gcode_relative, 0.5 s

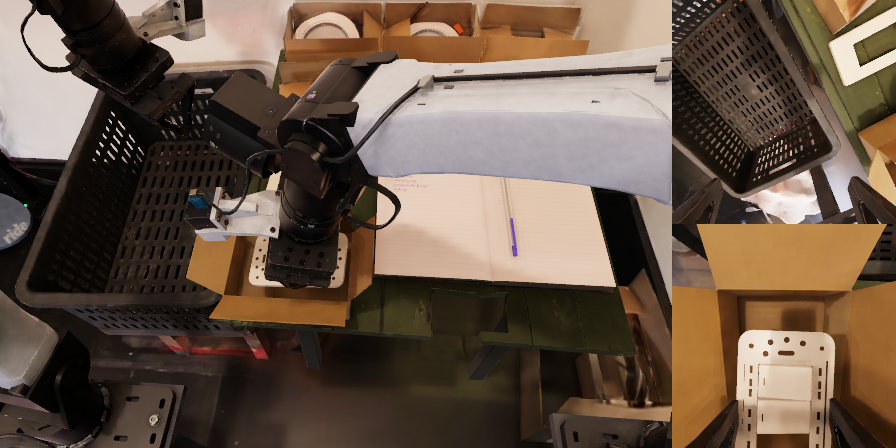R 177 85 78, 6 24 -97, 100 1 6, 64. L 322 265 155, 11 -7 -99, -53 -85 0, 94. Camera -78 -1 552, 53 8 -84, 8 -100 -4

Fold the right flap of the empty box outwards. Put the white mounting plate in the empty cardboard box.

T1 G91 G1 X0.7 Y-0.2 Z-15.9 A0.0 B0.0 C0.0 S53.5
T2 G91 G1 X0.0 Y0.0 Z0.0 A0.0 B0.0 C0.0 S94.6
